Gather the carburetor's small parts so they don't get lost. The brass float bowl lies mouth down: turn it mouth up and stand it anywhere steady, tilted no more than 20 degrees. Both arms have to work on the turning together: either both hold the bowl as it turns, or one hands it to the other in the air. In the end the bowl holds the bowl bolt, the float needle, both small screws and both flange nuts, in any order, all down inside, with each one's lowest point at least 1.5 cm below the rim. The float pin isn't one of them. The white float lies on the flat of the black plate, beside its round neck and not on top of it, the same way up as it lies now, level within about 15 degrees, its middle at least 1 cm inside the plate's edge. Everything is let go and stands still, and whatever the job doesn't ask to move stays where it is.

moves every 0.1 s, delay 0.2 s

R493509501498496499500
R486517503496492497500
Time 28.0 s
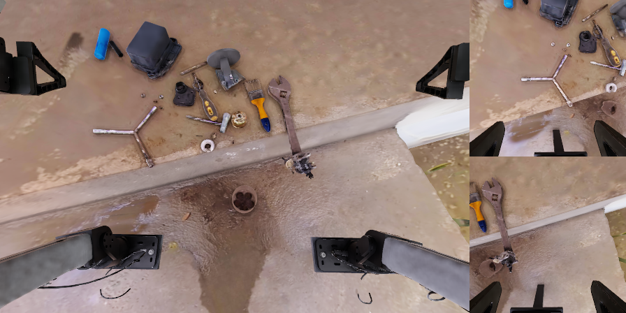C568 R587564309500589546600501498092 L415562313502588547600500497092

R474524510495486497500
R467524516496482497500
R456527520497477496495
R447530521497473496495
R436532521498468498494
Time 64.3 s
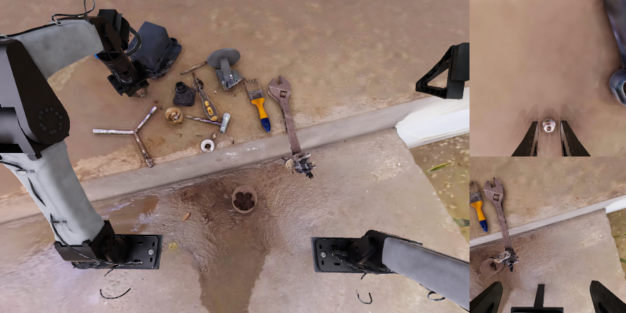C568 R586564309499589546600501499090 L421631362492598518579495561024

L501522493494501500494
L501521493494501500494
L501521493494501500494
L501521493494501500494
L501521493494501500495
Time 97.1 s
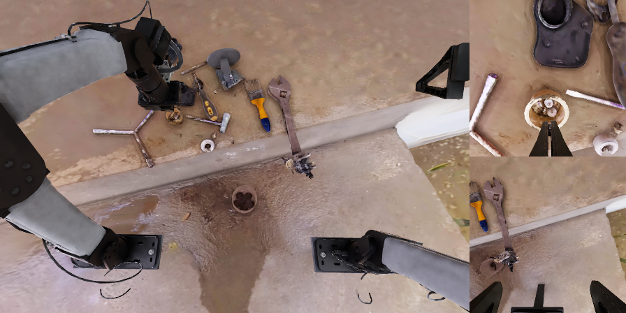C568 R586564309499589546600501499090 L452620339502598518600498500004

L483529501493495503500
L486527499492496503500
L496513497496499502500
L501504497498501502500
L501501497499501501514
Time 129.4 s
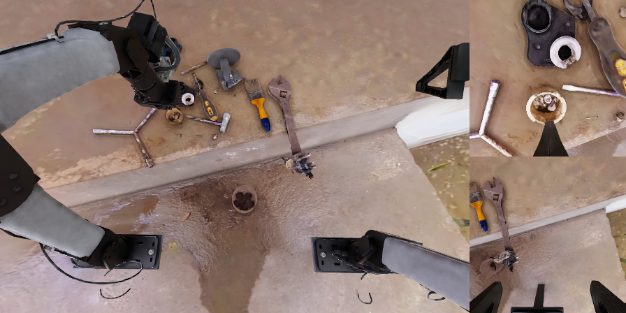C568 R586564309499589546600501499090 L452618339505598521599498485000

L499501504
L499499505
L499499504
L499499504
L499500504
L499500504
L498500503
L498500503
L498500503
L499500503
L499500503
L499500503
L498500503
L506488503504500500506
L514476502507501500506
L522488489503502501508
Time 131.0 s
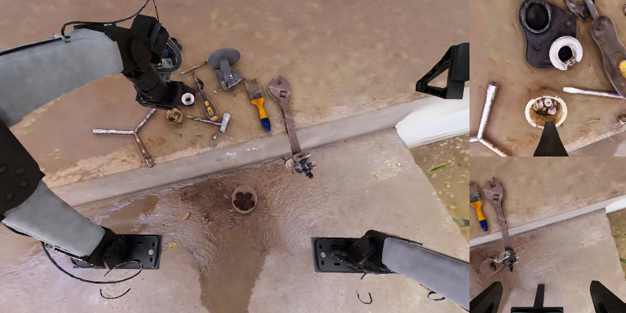C568 R586564309499589546600501499090 L452619339505598521599499484000

L529502475499503501507
L538515467495504502511
L543525462492504503509
L551514473497504501512
L555506482500504499508
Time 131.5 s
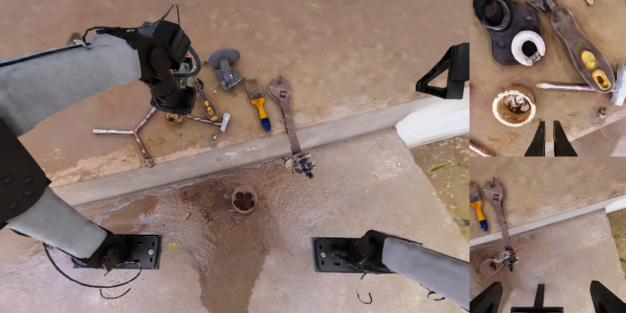C568 R586564309499589546600501499090 L465619334505598520597500476012

L537518480499501501506
L522530477497499503500
L505533479495497504500
L496535480494497505500
L496515491497497502500
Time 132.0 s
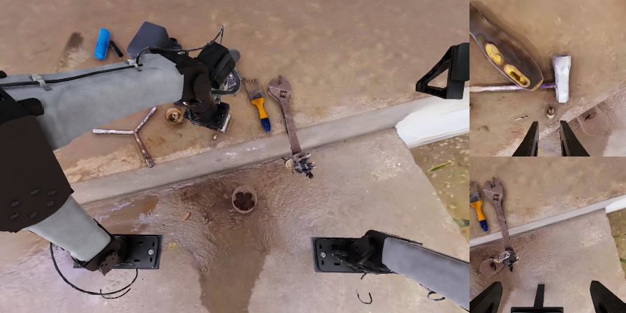C568 R586564309499589546600501499090 L484624327508598519595499467023

L499498499500498499500
L499496499
L500496499
L500496498
L500496499
L499496499
L500496499
L500496498
L500496498
L500496499
L499496499
L500496499
L500496498
L500496498
L495505499498498501500
L491514500496498502500
L498520493495501503500
L504524487494503504500
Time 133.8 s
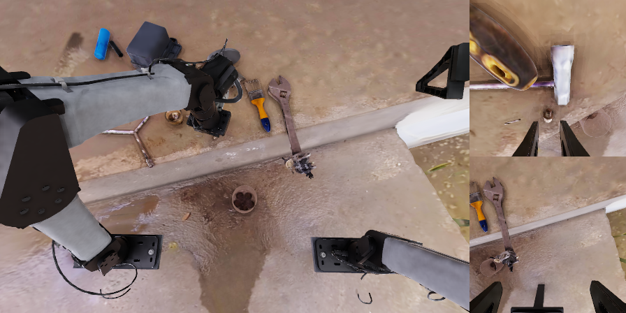C568 R586564309499589546600501499090 L483629325506598517595499468023

L504522487494503504500
L502521488494502504500
L497520492495500504500
L494519494495499503500
L493519494495499503500
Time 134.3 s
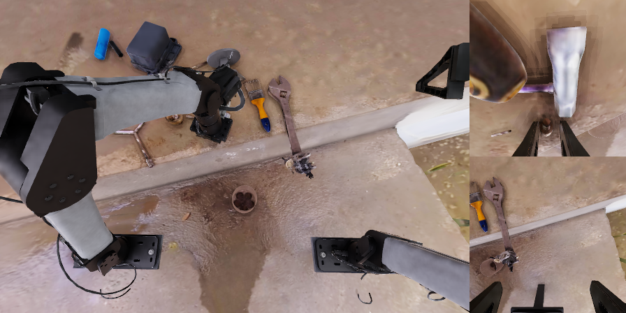C568 R586564309499589546600501499090 L483635323503599512594501467023

L494518493495499503500
L495518492495500503495
L494518492495500504495
L495518492495500503490
L495518492495500503490
L495518491494500503492
L496518491494500502494
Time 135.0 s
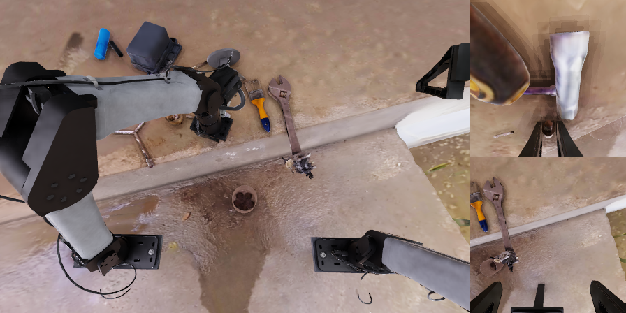C568 R586564309499589546600501499090 L483635324501599513595503467012

L496518491494500502494
L496518490494500502495
L496518490494500502505
L496518490494500502500
L496518490494500502500
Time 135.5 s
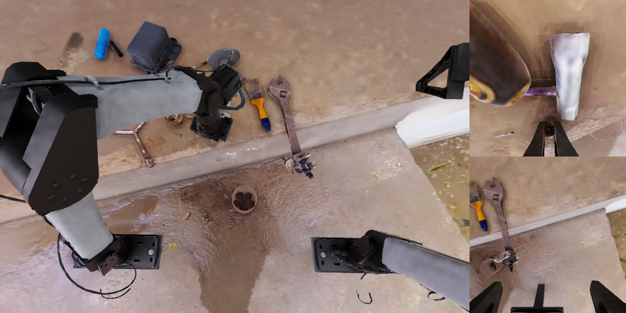C568 R586564309499589546600501499090 L483635324501599513595503467011

L496518491494500502500
L496518490494500502500
L496518490494500502500
L495518491494500502500
L495518490494500502500
L496518490494500502500
L496518490494500502500
L496518490494500502500
L495518490494500502500
L496518490494500502500
L496518490494500502500
L496518490494500502500
L495518490494500502500
L500500500500500500500
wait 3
L506483501500498496500
L511465502501496492500
L506450504502497493500
L498439505503498494500
L471450508503496496500
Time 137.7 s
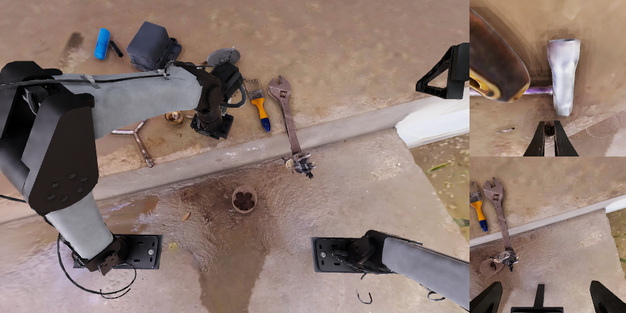C568 R586564309499589546600501499090 L484631324502599511595502468011

L447466512502493497500
L433483518502492498500
L430495519503493499500
L442500516503496499500
L453499512503498498500
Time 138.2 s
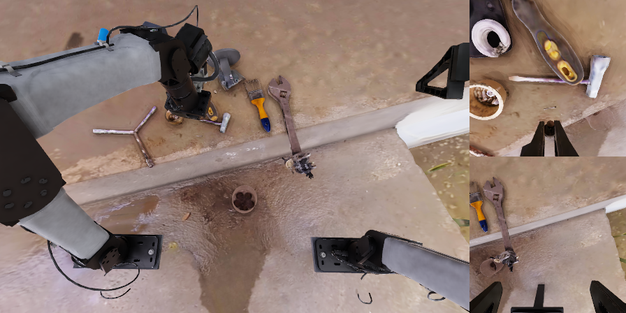C568 R586564309499589546600501499090 L465619334504599517598499480011

L468497506502499498500
L478496501
L491496499501501499500
L499497500501501500500
L501497499
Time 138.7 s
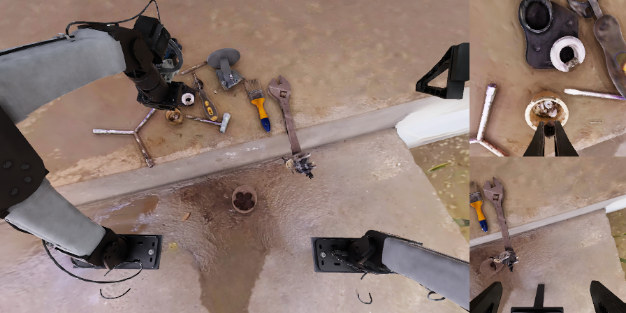C568 R586564309499589546600501499090 L452620340504598519599499484011

L501497499
L500497499
L500497499
L500497499
L500497499
L500497499
L500497499
L500497499
L500498499
L500498500
L500498499
L500498499
L499494499
L499491498502500500500
L499512495496500501500
L497533492490500503500
L497538490488500503500
L497539490488500504500
L498526492492500502500
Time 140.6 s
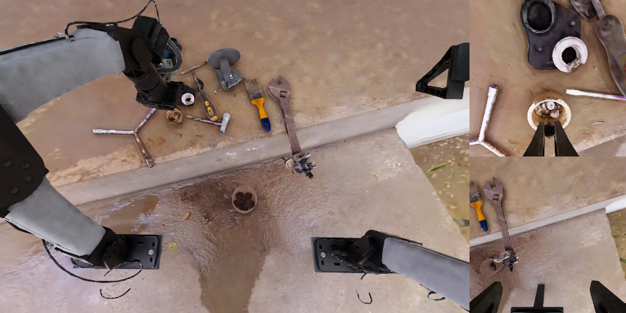C568 R586564309499589546600501499090 L451624339503599516599500484011

L498516494495500502500
L499513495496500501514
L499513495496500501509
L498513495496500501500
L498513495496500501500
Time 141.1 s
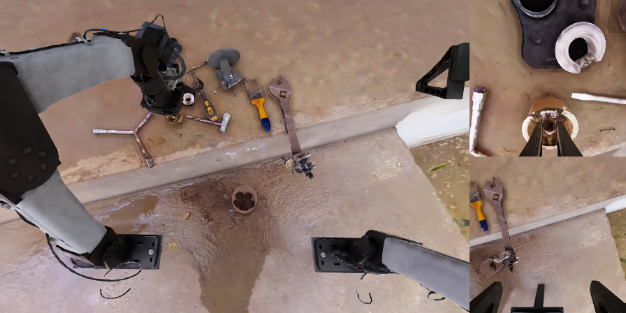C568 R586564309499589546600501499090 L451627339502599513599500484022

L499513494496500501500
L499513494496500501500
L498513494496500501500
L498513495496500501500
L498513495496500501500
L501489501501500500500
L504465508506500498500
L499451507506501498500
L495441507507501498500
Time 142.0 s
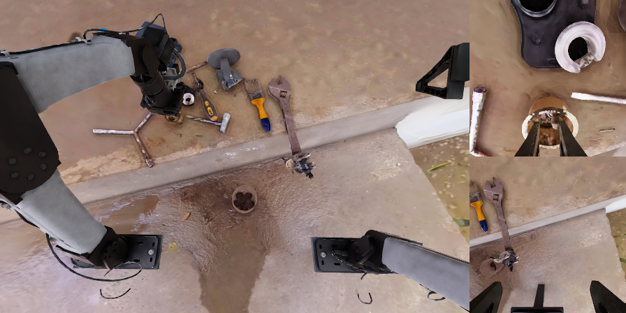C568 R586564309499589546600501499090 L451626338502599512599500484020

L484451487504504498522
L473466469501505497522
L462476461503508497537
L458484459504510497527
L463490465505511498530
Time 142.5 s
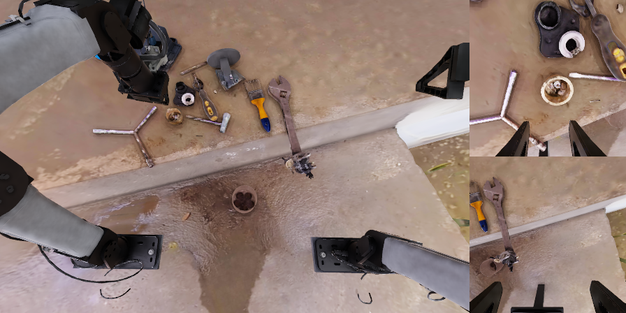C568 R586564309499589546600501499090 L444606334505598519598499481055

L471493471505512498518
L482498478503511498515
L488501483501509498507
L496504493499506499500
L500506500498503500500
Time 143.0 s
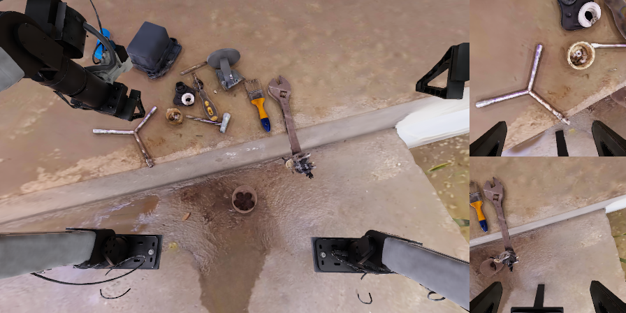C568 R586564309499589546600501499090 L431600324508596527596500472089

L502506500
L502506500
L501506500
L501506500
L501506500
L501506500
L501506500
L501506500
L501504500
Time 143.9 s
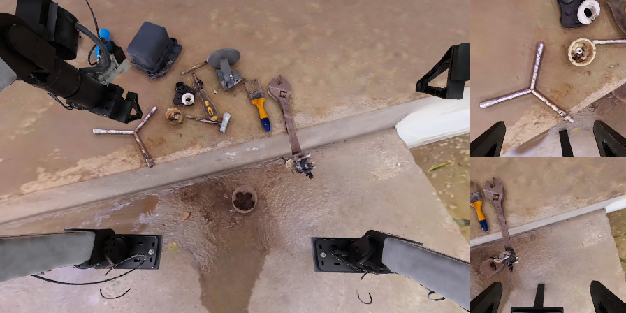C568 R586564309499589546600501499090 L430600324508596527595500469091

L501502500
hold
hold
hold
hold
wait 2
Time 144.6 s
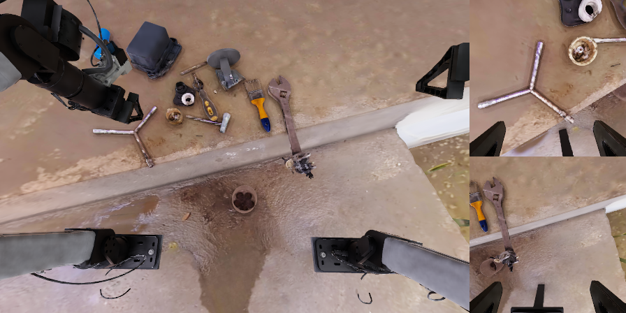C568 R586564309499589546600501499090 L430601324508596525595500469091

hold
hold
hold
hold
hold
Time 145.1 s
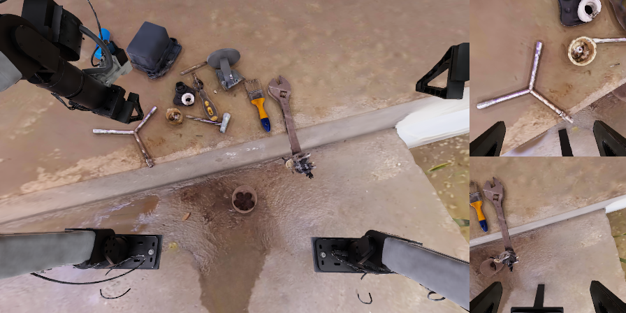C568 R586564309499589546600501499090 L430602324509596525595499469091

hold
hold
hold
hold
hold
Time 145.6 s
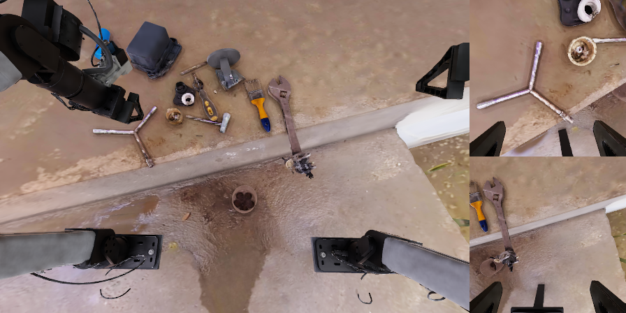C568 R586564309499589546600501499090 L430602324509596525595499469091

hold
hold
hold
hold
hold
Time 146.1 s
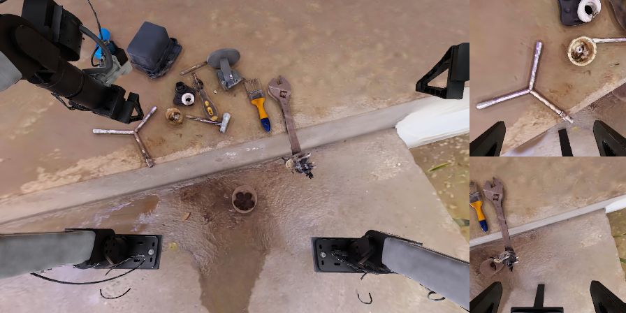C568 R586564309499589546600501499090 L430602324509596525595499469091

done
